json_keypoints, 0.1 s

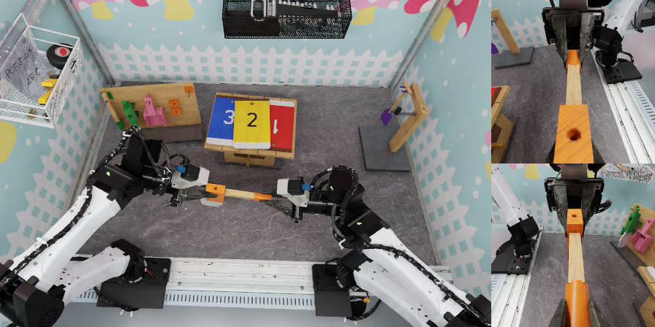R 140 -55 250, 10 99 -13, 99 -9 13, 18. L 150 71 259, -4 -93 -36, -99 9 -11, 20. Camera -139 -19 922, 48 2 -87, 4 -100 0
{"right": {"points": [127.9, -173.7, 266.0, 121.6, -53.7, 247.8, 159.3, -57.1, 252.8]}, "left": {"points": [155.5, 182.2, 302.8, 130.4, 72.3, 256.9, 169.9, 68.7, 261.4]}}

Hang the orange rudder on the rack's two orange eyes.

{"right": {"points": [126.6, -185.7, 264.6, 129.7, -66.6, 247.3, 149.4, -68.4, 249.9]}, "left": {"points": [155.6, 189.4, 304.1, 140.7, 78.7, 259.1, 160.5, 76.9, 261.3]}}
